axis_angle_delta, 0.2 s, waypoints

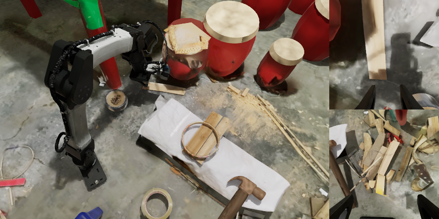R 274 -352 312, 48 2 -87, 2 -100 -1, 94. L 345 464 75, 13 -13 -98, -70 -72 0, 35. Camera 154 5 797, 23 38 -89, 85 -52 -1

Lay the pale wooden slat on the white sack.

right position: 0.0 0.0 0.0
left position: 1.2 0.1 -0.3; rotation: -0.84 -0.54 0.03 3.3; gripper: 6.1
